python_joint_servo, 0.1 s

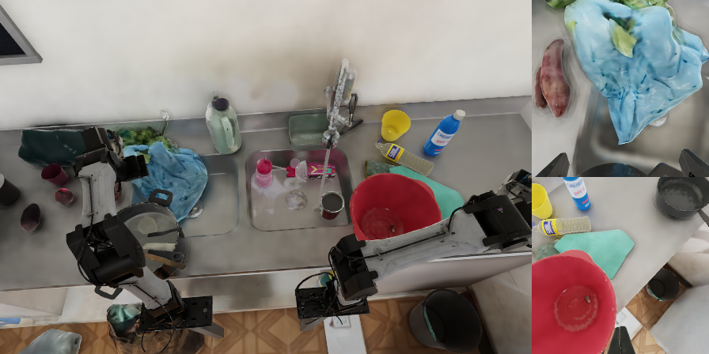R joints -82 80 102 -77 -24 -30, 110 -530 348, 47 -46 -76, -70 -71 0, 0. L joints 20 98 85 -50 6 5, 398 359 178, 45 6 -89, 22 -97 4, 86. Camera -129 -40 988, 51 -2 -86, -7 -100 -2
right.servo_j([-1.435, 1.403, 1.775, -1.345, -0.412, -0.529])
right.gripper.move(0.000)
left.servo_j([0.355, 1.708, 1.482, -0.879, 0.098, 0.090])
left.gripper.move(0.086)

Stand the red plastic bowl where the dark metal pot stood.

left.servo_j([0.258, 1.585, 1.374, -0.849, 0.071, -0.005])
left.gripper.move(0.087)
